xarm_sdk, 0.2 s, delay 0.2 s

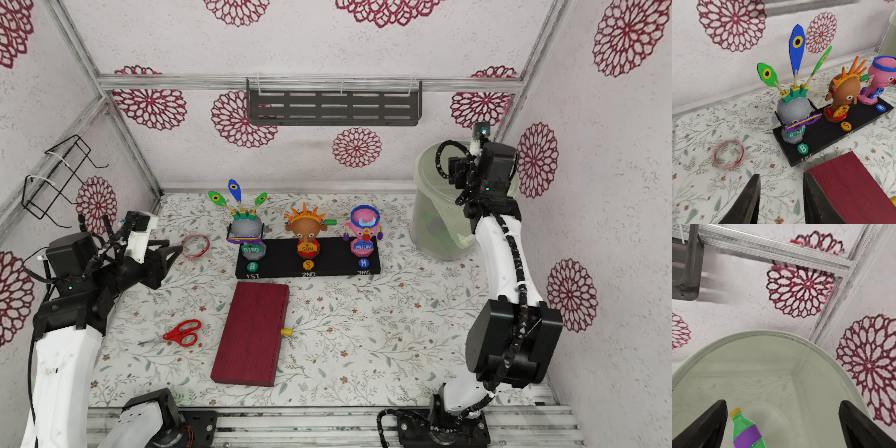R 507 -405 360, 94 -23 -27, -17 -96 23, 81. L 294 289 294, 83 -38 -41, -44 -90 -4, 30. Camera -134 -58 887, 64 -1 -77, -1 -100 1
right.set_servo_cartesian([506.6, -404.9, 359.9, 139.6, -69.4, 28.6])
right.set_gripper_position(721)
left.set_servo_cartesian([294.2, 288.7, 293.8, -174.5, -65.8, -30.8])
left.set_gripper_position(267)

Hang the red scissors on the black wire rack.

right.set_servo_cartesian([443.5, -380.0, 373.0, 143.5, -70.0, 30.2])
left.set_servo_cartesian([276.5, 293.9, 250.6, -168.5, -51.3, -47.3])
left.set_gripper_position(281)
